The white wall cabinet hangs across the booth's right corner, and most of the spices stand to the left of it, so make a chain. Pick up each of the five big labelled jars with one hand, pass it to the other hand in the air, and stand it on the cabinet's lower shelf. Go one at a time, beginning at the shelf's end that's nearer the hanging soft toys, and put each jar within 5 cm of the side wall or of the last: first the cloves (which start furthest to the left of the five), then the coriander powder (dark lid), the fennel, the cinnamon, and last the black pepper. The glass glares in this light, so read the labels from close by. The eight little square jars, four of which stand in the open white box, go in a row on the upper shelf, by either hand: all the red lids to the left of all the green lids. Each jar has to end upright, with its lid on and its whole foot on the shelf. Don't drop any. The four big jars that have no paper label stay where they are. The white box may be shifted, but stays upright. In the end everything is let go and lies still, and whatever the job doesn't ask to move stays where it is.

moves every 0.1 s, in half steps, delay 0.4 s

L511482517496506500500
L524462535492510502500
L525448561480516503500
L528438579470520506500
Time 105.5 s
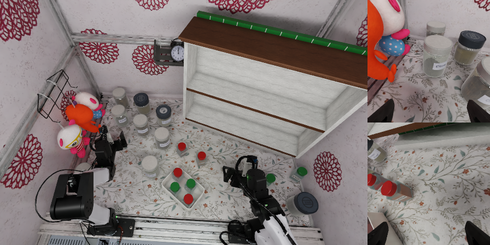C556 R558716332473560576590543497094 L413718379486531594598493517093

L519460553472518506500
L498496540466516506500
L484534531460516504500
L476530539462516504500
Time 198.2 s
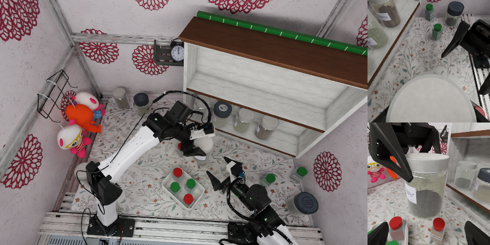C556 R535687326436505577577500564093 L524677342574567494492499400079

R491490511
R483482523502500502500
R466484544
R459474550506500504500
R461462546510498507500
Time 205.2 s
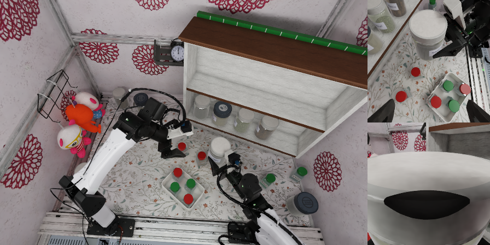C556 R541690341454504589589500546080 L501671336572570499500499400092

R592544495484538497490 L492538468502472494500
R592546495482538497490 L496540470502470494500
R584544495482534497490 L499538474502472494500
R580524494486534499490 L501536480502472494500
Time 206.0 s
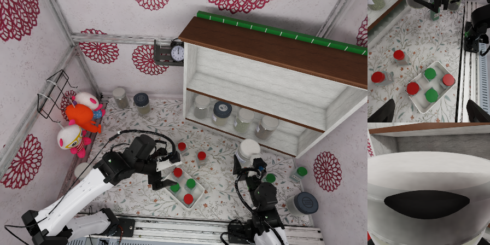C556 R571690339492503600600500508080 L493683314571569513517501401092

R578494498496536500490 L505544484502470492500
R574516500492534500490 L506542492502470492500
R574532500490532503490 L510540493502470492500
R580542502488534503490 L509546487502470494500
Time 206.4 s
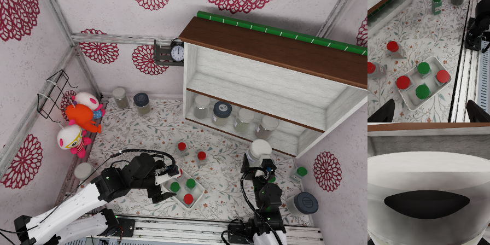C556 R581688338508503600600500492080 L492692306570569517523501403092

R586540505492536502490 L513554485502470494500
R583534509494534500490 L514554491502470494500
R577520510498532500490 L514550499502470494500
R558504505504524498490 L514534507502472492500
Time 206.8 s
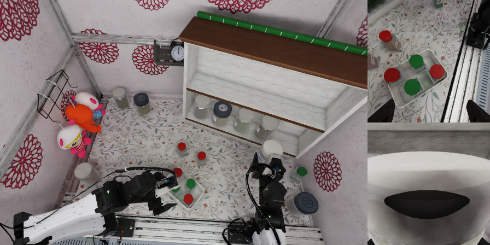C556 R593691338525506597597500475080 L491700299568570522529501404092

R545490510506518498490 L519520515501476490500
R537486512508514498490 L521512519501480490500
R533490516506512498490 L521510517501484490500
R529486514506510498490 L519510513500486492500
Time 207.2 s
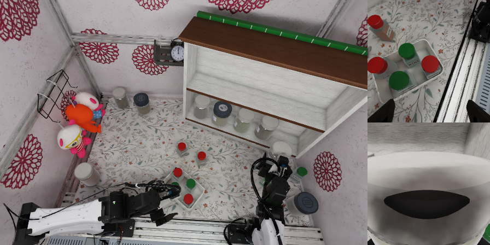C556 R605697340540512591592499460080 L492709294565571527536502407092

R527478511508510498490 L517510511500490494500
R525474511508508498490 L515510509500490494500
R525470511508508498490 L513512509502490494500
R525470513508508498490 L513514509502490496500
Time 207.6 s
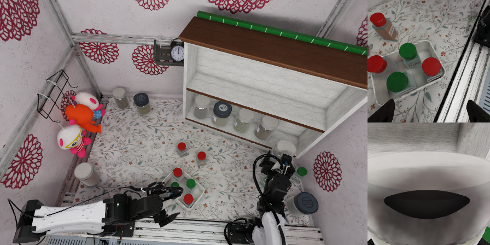C556 R609699343544512589590499456080 L494711295566569530541501409092

R521474511506508498490 L513512509502492496500
R516478507506506498490 L511510511500492496500
R514480503504506498490 L509508510500492496500
R512482501504506498490 L507508510500492496500
